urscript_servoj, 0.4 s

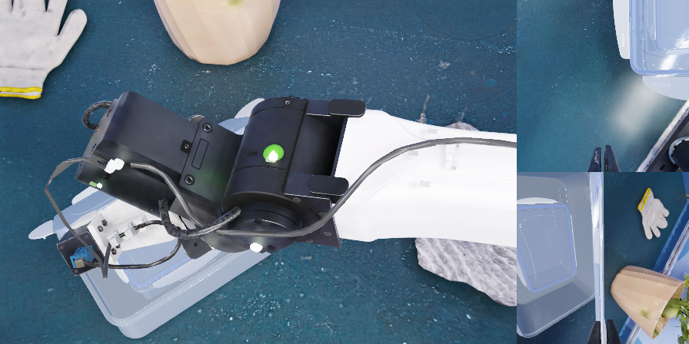R joints 81 95 83 -46 28 -57, 173 79 206, 57 34 -75, 61 44 66, 1. L joints 18 70 66 -80 20 81, 205 310 182, 17 -29 -94, -86 -52 0, 0. Camera -129 -3 731, 50 1 -86, 2 -100 0
servoj([1.4108, 1.6505, 1.4406, -0.7974, 0.4910, -0.9997]) # right
rq_move(251) # right
servoj([0.3178, 1.2233, 1.1580, -1.3921, 0.3471, 1.4163]) # left
rq_move(255) # left

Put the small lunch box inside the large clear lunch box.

servoj([1.4662, 1.5677, 1.2799, -0.6794, 0.5684, -0.9437]) # right
rq_move(255) # right
